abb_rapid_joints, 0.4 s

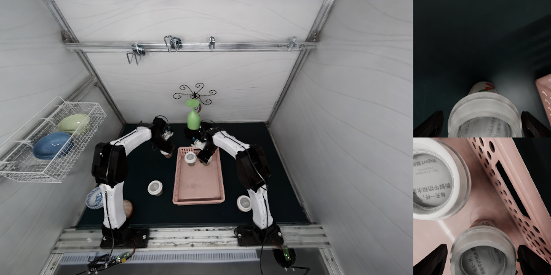R joints 28 124 100 -55 -7 -29, 394 -61 77, 12 21 -97, 85 -52 -1, 86. L joints -14 124 100 -53 2 11, 457 191 68, 21 -10 -97, -41 -91 0, 88. Camera -66 -60 794, 65 -1 -76, -1 -100 0
T_ROB_R: MoveAbsJ [28.2,124.2,100.4,-54.5,-7.4,-28.6], vmax, fine, tool0;
T_ROB_R: g_MoveTo 85.6;
T_ROB_L: MoveAbsJ [-13.6,124.2,99.9,-52.9,2.3,10.6], vmax, fine, tool0;
T_ROB_L: g_MoveTo 87.6;

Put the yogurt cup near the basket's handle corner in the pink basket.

T_ROB_R: MoveAbsJ [27.5,123.0,106.7,-61.8,-7.1,-27.9], vmax, fine, tool0;
T_ROB_R: g_MoveTo 86.2;
T_ROB_L: g_MoveTo 75.2;
